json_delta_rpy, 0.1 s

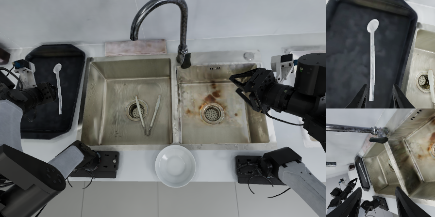R 214 -167 233, 53 60 -60, -33 -51 -79, 54. L 240 470 112, 54 14 -83, 27 -96 1, 39. Camera 0 1 710, 29 7 -96, 3 -100 -6

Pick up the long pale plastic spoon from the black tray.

{"right": {"position": {"x": -3.4, "y": 11.5, "z": -3.6}, "rotation": {"roll": 3.5, "pitch": 0.0, "yaw": -1.3}, "grip": 0.49}, "left": {"position": {"x": -0.9, "y": 3.8, "z": -10.6}, "rotation": {"roll": 0.0, "pitch": -0.2, "yaw": 0.6}, "grip": 0.36}}
